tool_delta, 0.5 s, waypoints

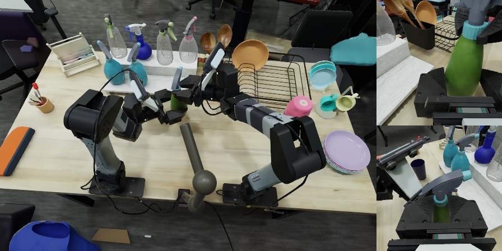R -35 628 514, -89 27 37, 41 7 91, 28. L -22 723 517, 88 10 45, 46 -3 -89, 66. Camera 849, 1 87 49, 100 -1 0

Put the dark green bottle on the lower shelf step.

R492494494503497501515 L503498500499501502460
